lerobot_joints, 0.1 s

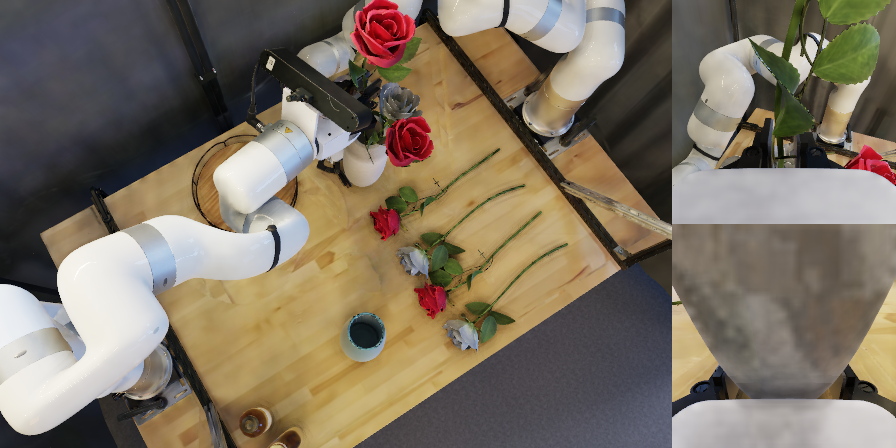R joints 139 -61 -177 97 46 96 -151, 106 -84 23, -96 -2 -27, -2 100 0, 76. L joints 24 -6 -21 48 -23 -24 11, 108 -68 449, 24 -93 -27, -96 -27 7, 17. Camera -252 230 1258, 23 -15 -96, -55 -84 0
{"right_j1.pos": 138.9, "right_j2.pos": -60.6, "right_j3.pos": -177.3, "right_j4.pos": 96.7, "right_j5.pos": 46.1, "right_j6.pos": 96.4, "right_j7.pos": -150.6, "right_grip.pos": 86, "left_j1.pos": 24.2, "left_j2.pos": -6.4, "left_j3.pos": -20.8, "left_j4.pos": 48.0, "left_j5.pos": -22.9, "left_j6.pos": -23.6, "left_j7.pos": 11.4, "left_grip.pos": 19}

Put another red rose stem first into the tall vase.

{"right_j1.pos": 138.9, "right_j2.pos": -60.6, "right_j3.pos": -177.3, "right_j4.pos": 96.7, "right_j5.pos": 46.1, "right_j6.pos": 96.4, "right_j7.pos": -150.6, "right_grip.pos": 75, "left_j1.pos": 23.1, "left_j2.pos": -4.7, "left_j3.pos": -19.6, "left_j4.pos": 45.0, "left_j5.pos": -20.0, "left_j6.pos": -29.8, "left_j7.pos": 8.9, "left_grip.pos": 0}
